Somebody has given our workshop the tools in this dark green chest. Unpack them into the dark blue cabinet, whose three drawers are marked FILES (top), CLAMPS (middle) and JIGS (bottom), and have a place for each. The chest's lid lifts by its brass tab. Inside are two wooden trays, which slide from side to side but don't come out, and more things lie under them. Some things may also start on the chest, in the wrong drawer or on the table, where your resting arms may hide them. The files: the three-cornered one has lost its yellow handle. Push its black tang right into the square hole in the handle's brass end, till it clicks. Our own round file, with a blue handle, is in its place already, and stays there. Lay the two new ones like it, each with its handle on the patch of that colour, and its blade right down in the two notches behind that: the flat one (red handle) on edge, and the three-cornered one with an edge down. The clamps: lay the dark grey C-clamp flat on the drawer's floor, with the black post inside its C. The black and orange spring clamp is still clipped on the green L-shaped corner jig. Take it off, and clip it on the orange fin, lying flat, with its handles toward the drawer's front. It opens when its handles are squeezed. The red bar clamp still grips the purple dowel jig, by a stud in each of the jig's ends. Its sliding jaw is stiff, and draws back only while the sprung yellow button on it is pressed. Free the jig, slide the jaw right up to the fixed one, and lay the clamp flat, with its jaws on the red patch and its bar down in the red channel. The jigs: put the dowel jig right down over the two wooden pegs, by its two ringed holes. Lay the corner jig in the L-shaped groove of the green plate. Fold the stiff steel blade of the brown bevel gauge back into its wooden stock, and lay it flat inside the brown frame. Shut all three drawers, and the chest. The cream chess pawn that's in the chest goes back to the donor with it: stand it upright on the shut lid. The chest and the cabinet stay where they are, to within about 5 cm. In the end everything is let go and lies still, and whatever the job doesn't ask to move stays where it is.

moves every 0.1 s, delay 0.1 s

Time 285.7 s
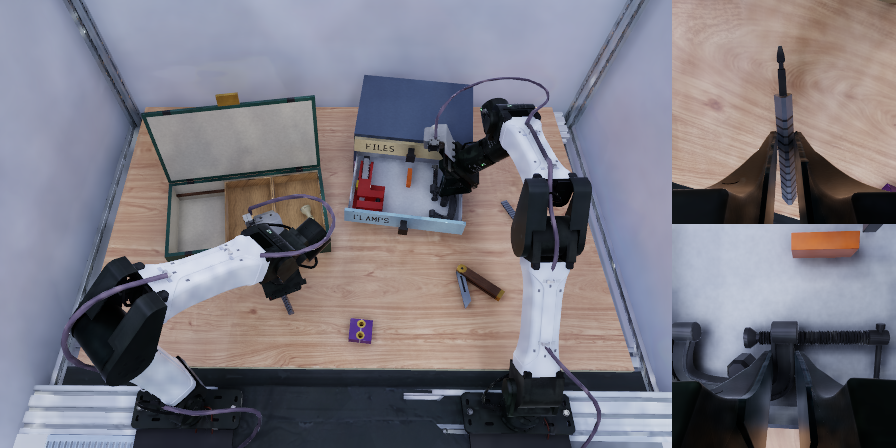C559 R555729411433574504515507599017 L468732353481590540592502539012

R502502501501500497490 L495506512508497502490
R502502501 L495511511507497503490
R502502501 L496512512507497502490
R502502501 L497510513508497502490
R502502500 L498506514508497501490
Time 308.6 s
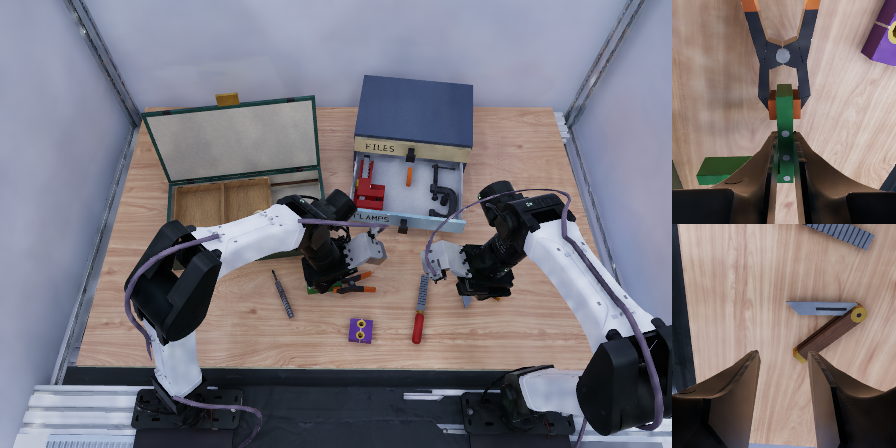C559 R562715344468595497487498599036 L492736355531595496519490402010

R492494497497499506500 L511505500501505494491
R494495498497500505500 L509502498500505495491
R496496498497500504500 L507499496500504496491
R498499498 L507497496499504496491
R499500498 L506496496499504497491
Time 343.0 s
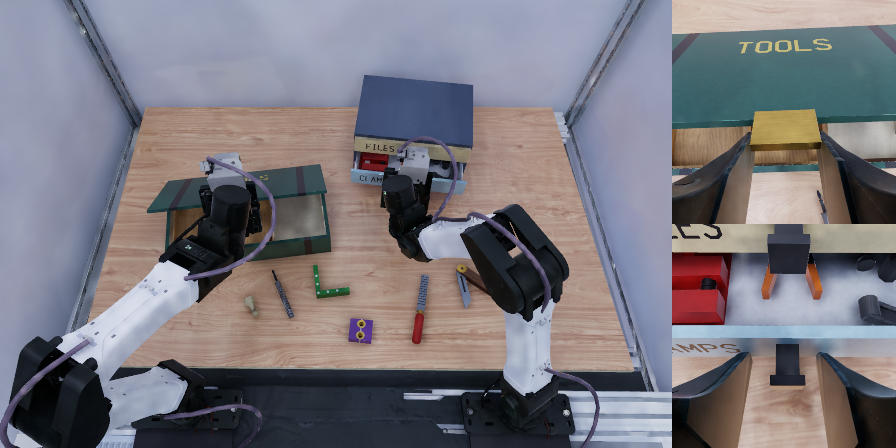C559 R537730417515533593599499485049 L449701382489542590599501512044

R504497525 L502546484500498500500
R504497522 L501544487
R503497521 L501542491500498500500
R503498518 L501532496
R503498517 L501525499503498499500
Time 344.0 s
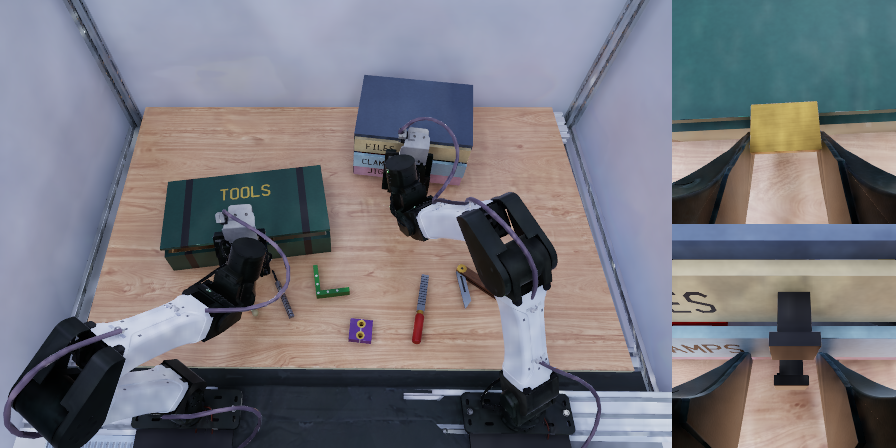C559 R538730428515533593599499485049 L450725374489542590599503511044

R503498510 L500504504504498498500
R503498510 L500504504504498499500
R503498509 L500503504504498499500
R503498509 L500502504503498499500
R503498508 L500501504503498499500
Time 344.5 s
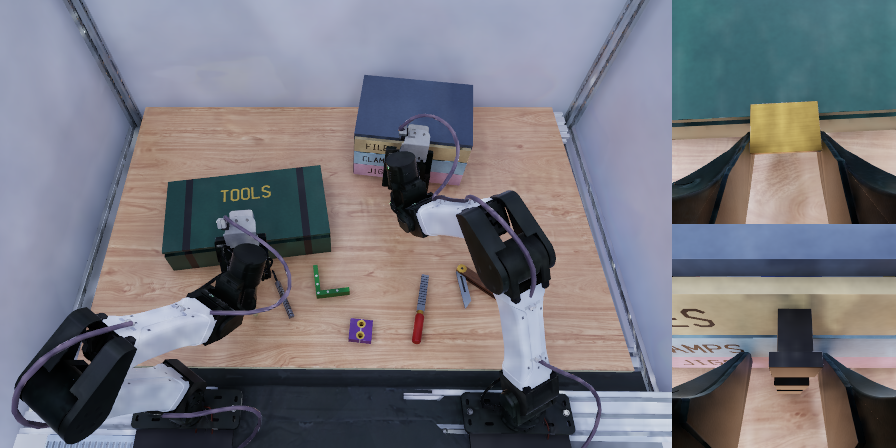C559 R538730430515533593599499485049 L450728373489541590599502511044

R503498507 L500499504503498499500
R503498507 L500498504503498499500
R503498507 L500497504503498499500
R503498507 L500497504503498499500
R503498507 L500496504503498499500
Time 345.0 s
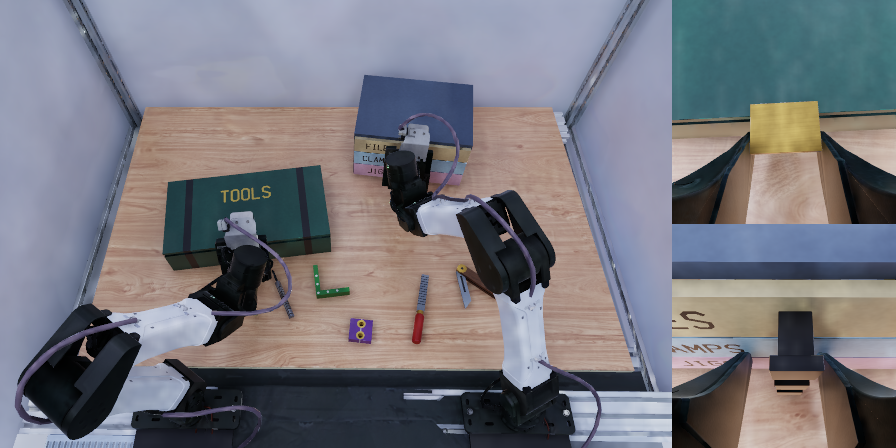C559 R538730430515534593599498485049 L450729373489541590599502511044

R503498507 L500495504503498499500
R503497507 L500494504503498499500
R503497507 L500494504503498499500
R503497507 L500494504503498499500
R503497507 L500494504503498499500
R503497507 L500494504503498499500
R503497506 L500494504503498499500
R503497507 L500493504503498499500
R503497507 L500495504503498499490
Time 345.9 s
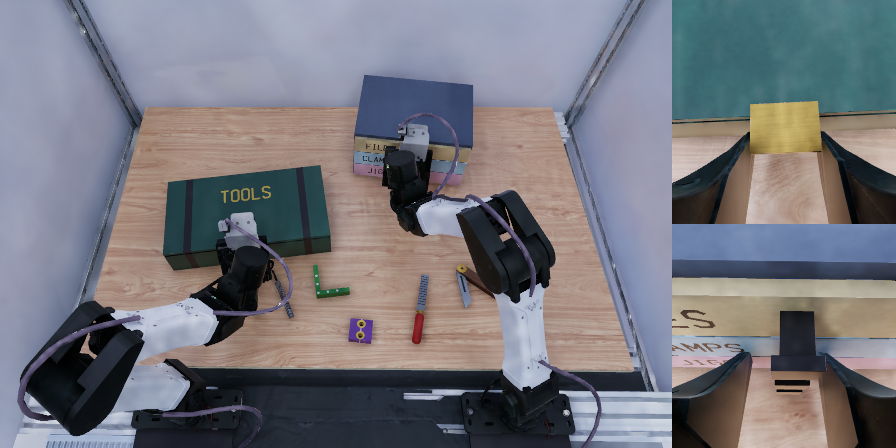C559 R538730430515534593599498485049 L450730373488541590599503512044

R503497507 L500497504503498498490
R503497507 L499497504503498498522
R503497507 L500496504503498498523
R503497507 L500496503502499499519
R503497507 L498502499
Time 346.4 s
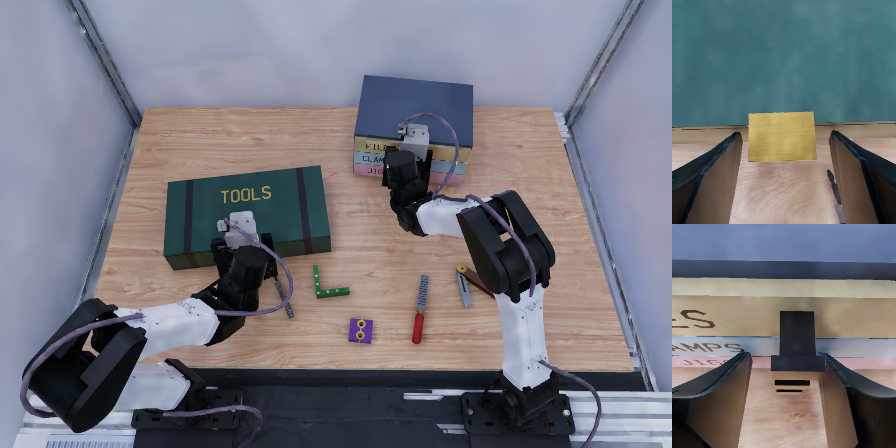C559 R538730430515534593599498485049 L451728375488538592599500513065

R503497507 L498505497497500501500
R503497507 L497507497497500502500
R503497507 L497507497497500502500
R502497500 L498501491497500502500
R501498494 L499494485497500502500
R500498484 L501483476
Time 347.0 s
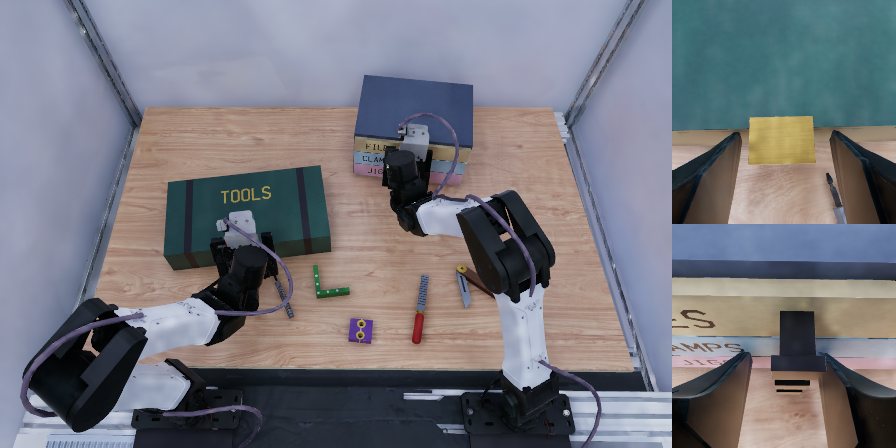C559 R538730430515534593599498485049 L450728374488538592599500513065

R498499474 L504473470
R498499471 L504478471495506509500
R497490474 L502486475490511518500
R495479485505501502500 L498501479485518529500
R497477490506502503500 L499510481482523536500
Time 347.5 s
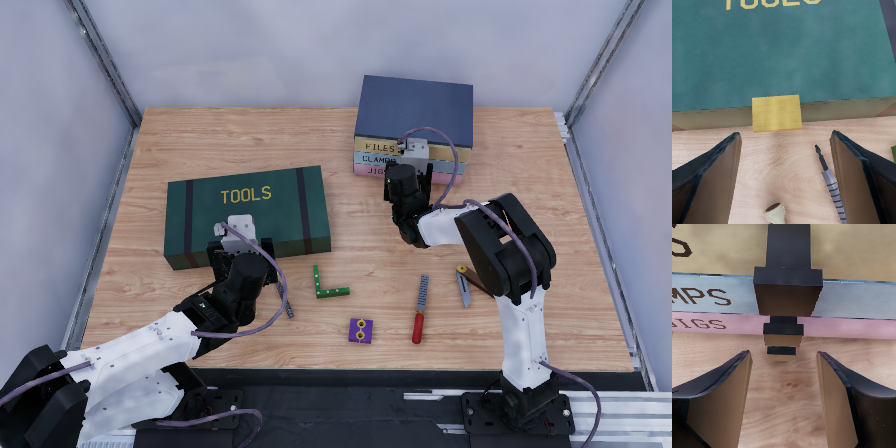C559 R538736423513537592599496488049 L453718367492538592600504507065

R500484493505503503500 L502512482481529539494
R502492492504503502500 L506510483480532539494
R502500492504503502500 L508509483480534539493
R502508491503503501500 L509509483480535539500
R502514491502503501500 L508510482480537539495
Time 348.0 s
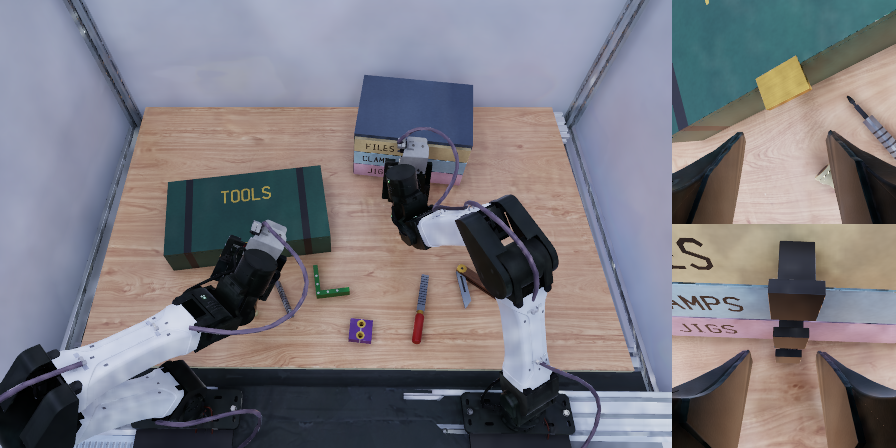C559 R537733424512534593599498488049 L452720362497553585586544475059

R502520491 L507510482480537538500
R503524490 L507509482480538537495
R503523489 L507508482480539536500
R503515489 L507508481481540534500
R502509490 L506508480481541533500
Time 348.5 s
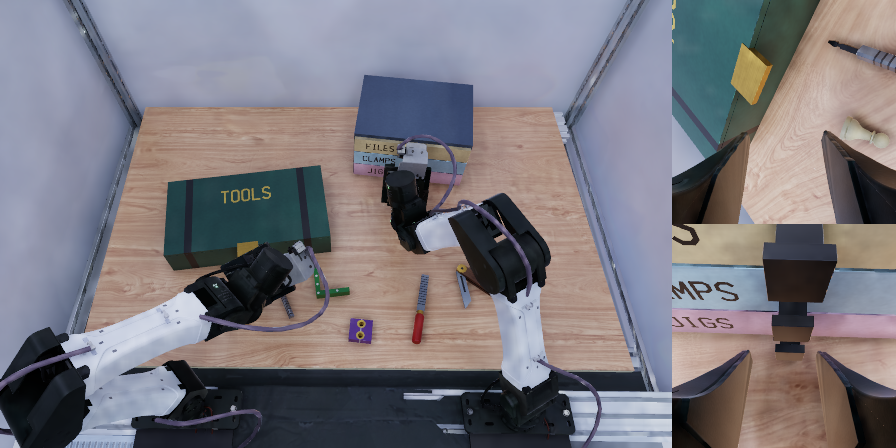C559 R537738424512533594599498488049 L454723357501570571544564437053

R502506490 L505508479480542531500
R503506490 L505508479479542530500
R503507489 L505507479479543529494
R503507489 L505507478479544528494
R502506491 L504508477478545527495
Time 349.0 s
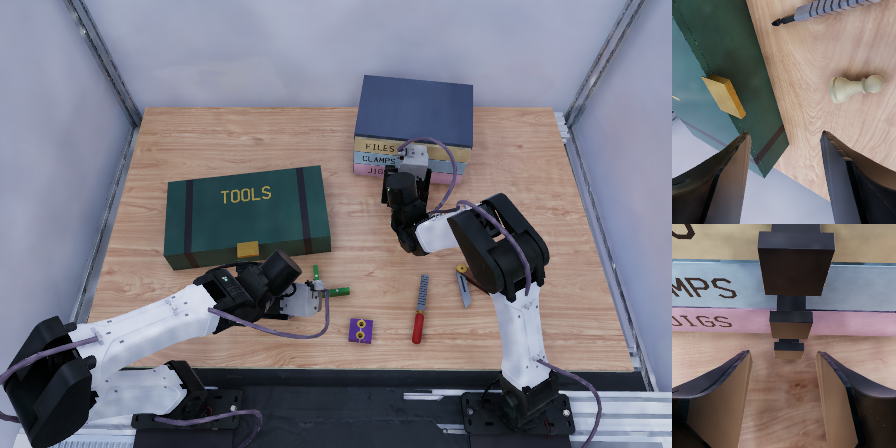C559 R538739423513532594599499487049 L455725353502584555488555417049

R501502495 L503508477477545526500
R500499498 L503507476476546525500
L502507476476546525500
L501507475476545524500
L500509475476543524500
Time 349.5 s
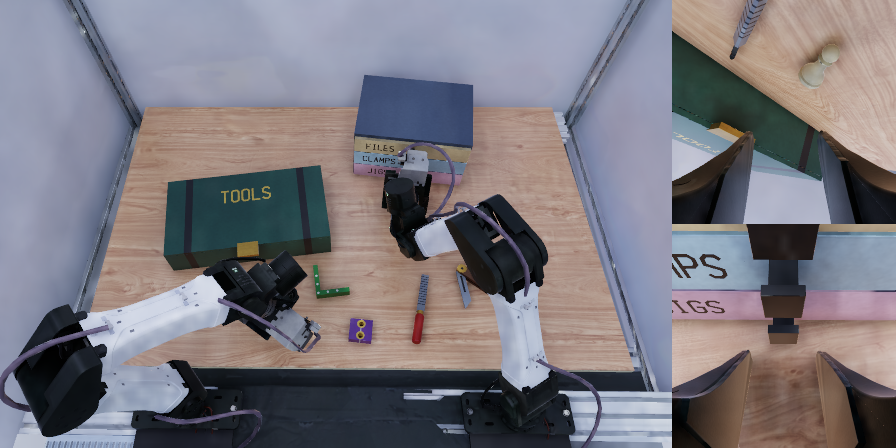C559 R538740421515533593599499485049 L456727348496593536437526427047

L500517478481533518500
L499525481485524512500
L498527484489515507500
L497529485491509504500
L499524487493506503500
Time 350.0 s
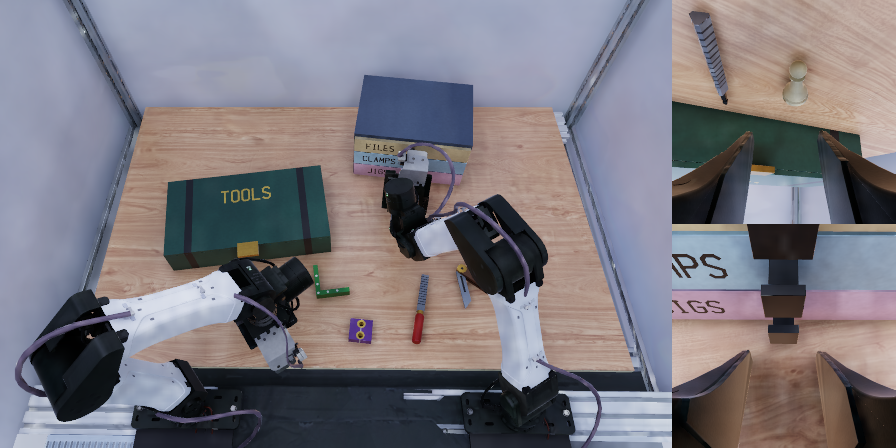C559 R538740421515533593599499485049 L456733345488596525415503447047

L500519489494504501500
L500513489494504501500
L499510489494504501500
L498508488494503502500
L497508487493503502500
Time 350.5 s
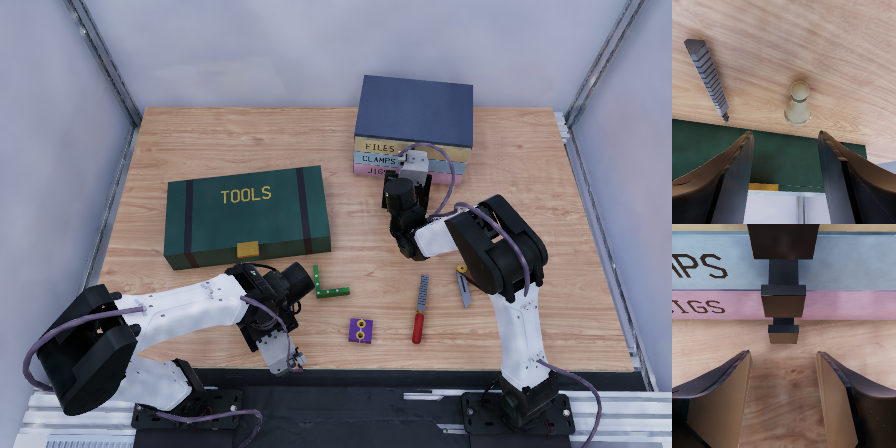C559 R538740421515533593599499485049 L457736345489596525414503449047

L496508486493503502500
L496508486493503502500
L496507487494503502500
L497505490496502502500
L497502494497501502500
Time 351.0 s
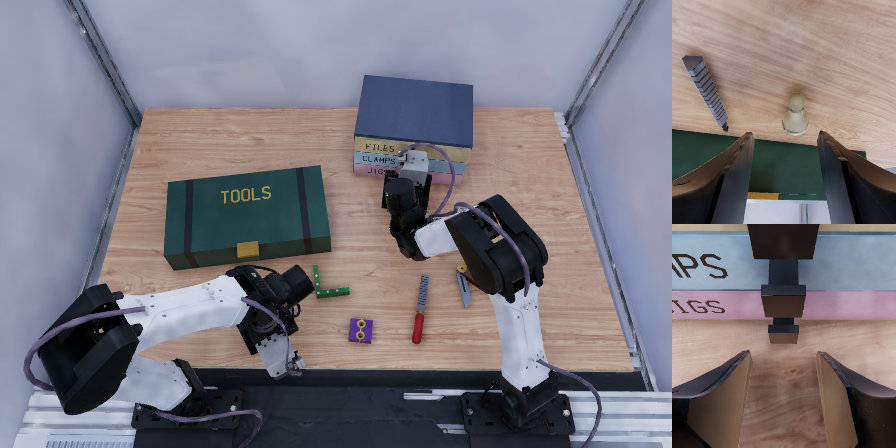C559 R538740421515533593599499485049 L457738343490597522413502451047

L497501497
L497500499
hold
hold
hold
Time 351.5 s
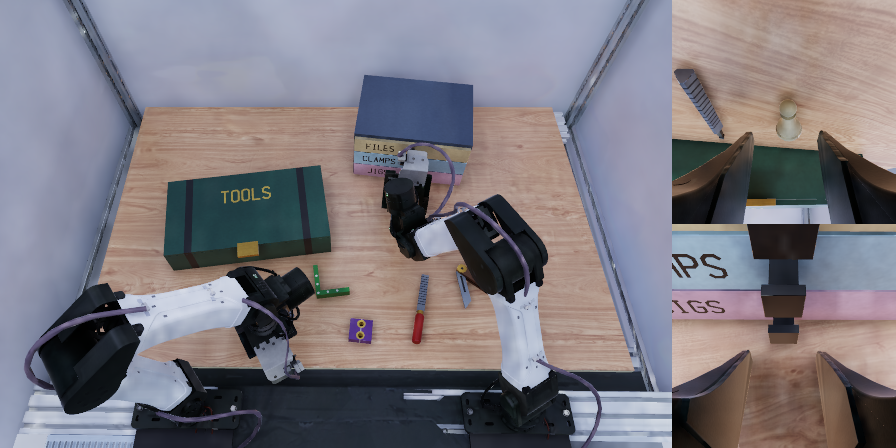C559 R538740421515533593599499485049 L456739342488597519413499451047

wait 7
R500499503 L500500502
R501499505 L499501503501499499500
R501499509 L498504503
R502499513 L497507504
R500499513 L497507503
R501498515 L497510501
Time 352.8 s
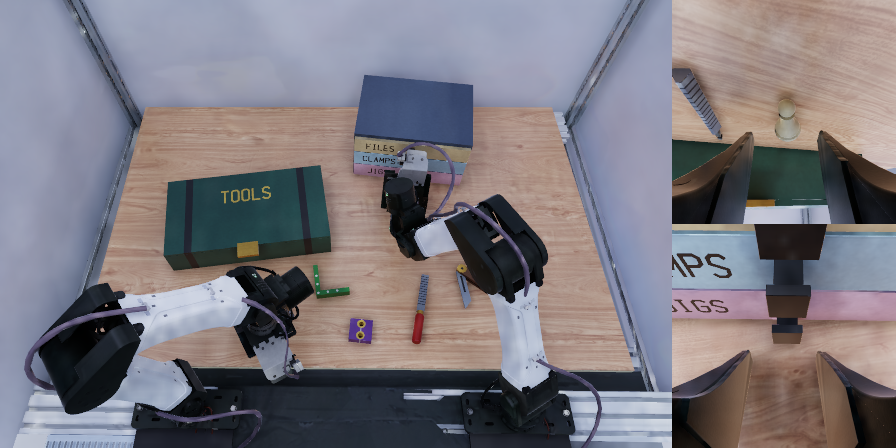C559 R537740422513533594599499486049 L456739342488597519413499451047

R504502516 L498511501
R506505514 L499510501
R507507513 L499510501
R506510512498501498500 L499510501
R505512510498501497500 L499510501
